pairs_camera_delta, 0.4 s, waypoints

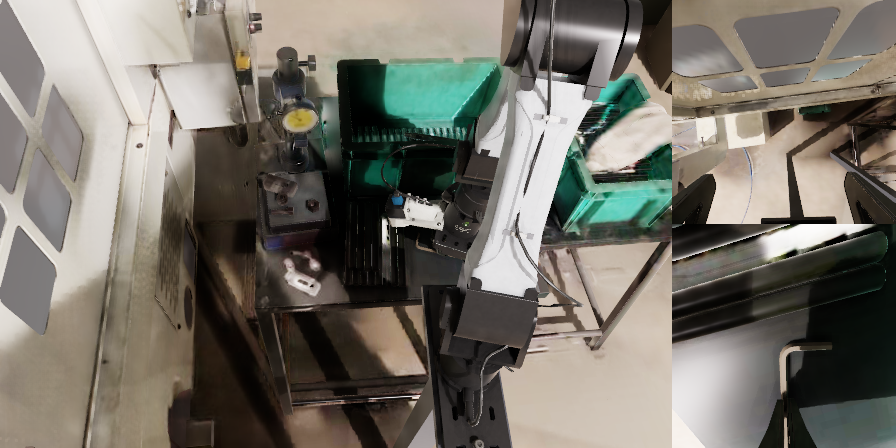R 177 42 884, -12 51 85, 29 -80 52, 4. L -120 354 131, -50 46 73, 2 -84 54, 92. Camera 776, 1 -54 -84

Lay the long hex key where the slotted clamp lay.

R: position x=-21 y=-19 z=-43 rotation rx=+0.9 ry=-0.7 rz=-1.3 grip=-4 | L: rotation rx=+0.0 ry=-0.1 rz=+0.0
